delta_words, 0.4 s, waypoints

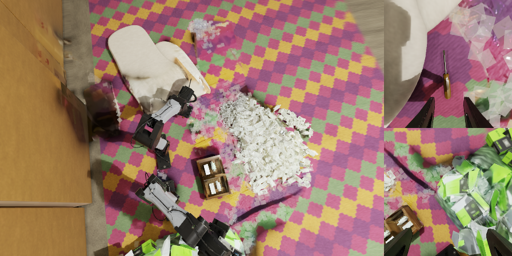R 105 979 -129, 43 88 -21, -46 1 -89, 92. L -44 1238 518, 10 97 21, 92 -1 -38, 38. Camera 1292, 0 95 32, 100 0 0

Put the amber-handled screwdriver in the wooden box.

R right 0 tipaway 0 L left 2 down 40 away 1 tipnear 1 ccw 4 tipleft 1 open 1
